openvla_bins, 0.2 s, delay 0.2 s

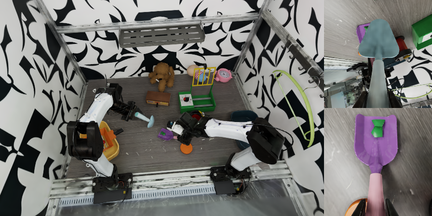R 102 166 942, -33 36 88, 42 -77 47, 23. L -108 46 880, 75 39 53, 33 -92 21, 23. Camera 940, -2 -56 -83

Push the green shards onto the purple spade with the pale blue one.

128 125 124 133 119 132 0 118 124 137 128 122 117 0
